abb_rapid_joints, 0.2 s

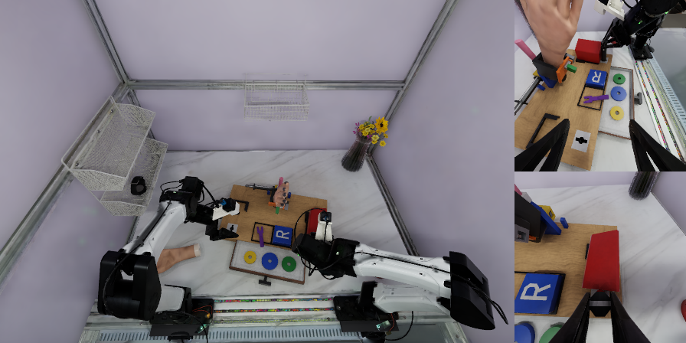R joints 62 67 38 -42 47 64, 211 -164 116, 74 -16 -66, -18 -98 3, 24. L joints -7 79 57 -56 56 77, 232 131 177, -1 -84 -54, -100 1 0, 80. Camera -119 71 883, 63 -2 -77, -2 -100 1
T_ROB_R: MoveAbsJ [62.2,67.3,38.4,-42.5,46.9,63.7], vmax, fine, tool0;
T_ROB_R: g_MoveTo 23.8;
T_ROB_L: MoveAbsJ [-7.2,79.4,56.8,-56.2,56.4,77.0], vmax, fine, tool0;
T_ROB_L: g_MoveTo 80.2;

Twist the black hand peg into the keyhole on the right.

T_ROB_R: MoveAbsJ [62.0,67.7,38.7,-43.7,46.7,66.6], vmax, fine, tool0;
T_ROB_R: g_MoveTo 0.0;
T_ROB_L: g_MoveTo 79.9;
